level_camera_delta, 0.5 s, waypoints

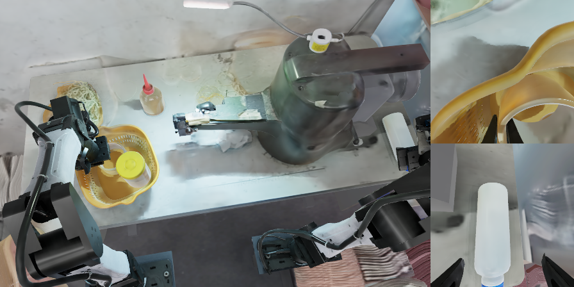R 559 787 320, 20 70 68, 93 -36 9, 86. L -317 815 289, -6 99 11, 96 2 29, 8. Camera 874, 1 92 38, 100 -1 0

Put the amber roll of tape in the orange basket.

R500500500 L505518503493501501492
